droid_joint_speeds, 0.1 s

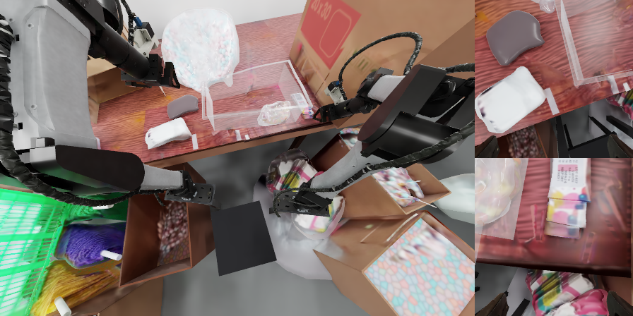R joints -26 103 71 -39 -26 -43, 386 -338 94, 46 26 -85, 38 -92 -7, 84. L joints 12 77 99 -85 6 11, 273 271 317, 47 -1 -88, -1 -100 1, 93. Camera -83 -16 585, 41 9 -91, 10 -99 -5

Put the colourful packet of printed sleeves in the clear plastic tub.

[0.00, 0.04, -0.28, 0.31, 0.02, 0.00, 0.11, 0.00, 0.00, 0.00, 0.00, 0.00, 0.00, 0.00]
